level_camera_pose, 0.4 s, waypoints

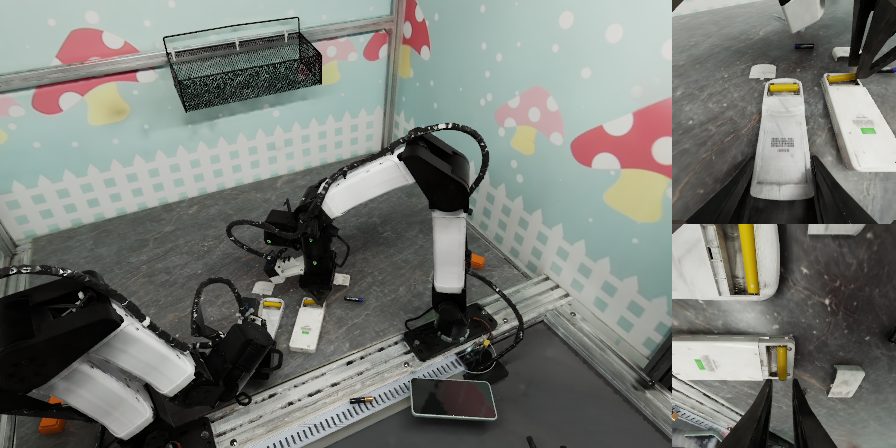R -41 719 645, 2 100 1, 14 -1 99, 19. L -166 746 537, 13 56 82, 99 1 -16, 52. Camera 759, -1 63 78, 100 1 0
R490680411502600501514499599019 L459686384513556582599501484052

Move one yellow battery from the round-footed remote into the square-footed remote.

R490680411501600500516500599004 L458686384512556582599501484012
